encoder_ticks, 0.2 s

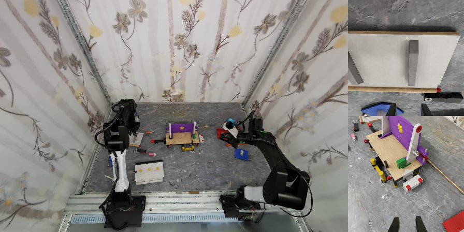R joints -12 77 55 -43 -51 -60, 307 -233 175, 40 71 -57, 87 -49 0, 18. L joints 2 133 118 -88 -3 9, 395 329 70, -24 5 -97, -15 -99 -2, 27. Camera -127 63 893, 64 -2 -77, -1 -100 1
1915,2929,2674,1561,1467,1361,18,2070,3561,3386,1050,2018,2154,27

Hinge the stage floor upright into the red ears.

1915,2929,2674,1561,1467,1361,17,2068,3558,3323,1105,2026,2153,26
